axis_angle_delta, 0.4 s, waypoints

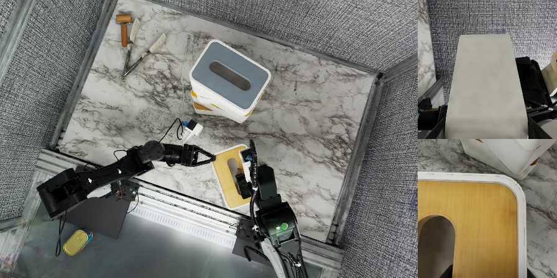R 211 -141 260, 43 36 -83, 63 -77 0, 49. L 207 -27 238, 19 -98 0, 1 1 100, 60. Camera 167 -29 1199, 10 3 -99, 31 -95 0

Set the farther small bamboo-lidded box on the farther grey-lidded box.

right rotation: -0.29 0.62 0.73 0.7; gripper: 6.5
left position: 0.0 0.0 0.1; rotation: -0.43 -0.90 -0.03 0.6; gripper: 4.4
